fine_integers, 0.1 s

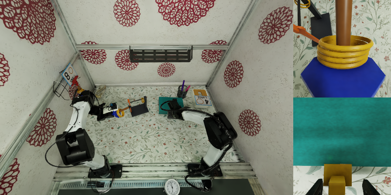R 382 -162 57, 52 -5 -85, -6 -100 2, 55. L 299 279 195, 24 -56 -79, -97 -17 -17, 19. Camera -127 54 885, 64 -1 -77, -1 -100 0
38221,-16211,5657,29881,-789,8422,5457,29862,27897,19453,20474,-18238,8395,1895

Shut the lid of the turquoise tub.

37491,-15730,9720,29799,-777,9368,5544,29864,27895,19469,20478,-18243,8385,0
